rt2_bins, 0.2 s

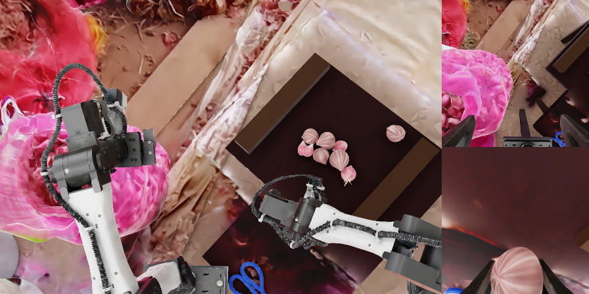R 128 17 38, 1 4 -100, -19 -98 -4, 45. L 272 360 323, 42 0 -91, 1 -100 0, 94. Camera 5 -15 1280, 25 19 -95, 3 -98 -19

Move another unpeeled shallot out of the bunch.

0 128 128 125 128 128 128 142 128 128 128 128 128 128 0
